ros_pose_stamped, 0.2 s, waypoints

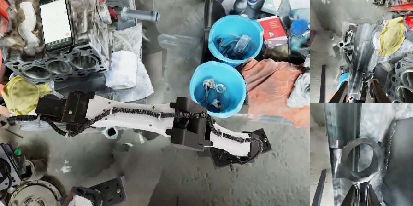R 280 169 529, 37 1 -93, 93 -9 37, 18. L 190 366 637, 44 -4 -90, 90 5 44, 37. Camera 64 26 1247, 22 -7 -97, -31 -95 0
right_pose: {position: {x: 0.2804, y: 0.1685, z: 0.5288}, orientation: {x: 0.724, y: 0.664, z: 0.142, w: 0.122}}
right_gripper: {position: 0.0183}
left_pose: {position: {x: 0.1896, y: 0.3660, z: 0.6367}, orientation: {x: 0.673, y: 0.704, z: 0.141, w: 0.179}}
left_gripper: {position: 0.0369}

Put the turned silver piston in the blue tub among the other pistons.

right_pose: {position: {x: 0.2519, y: 0.1232, z: 0.6128}, orientation: {x: 0.726, y: 0.646, z: 0.210, w: 0.106}}
right_gripper: {position: 0.0000}
left_pose: {position: {x: 0.1896, y: 0.3661, z: 0.6367}, orientation: {x: 0.673, y: 0.703, z: 0.141, w: 0.179}}
left_gripper: {position: 0.0381}
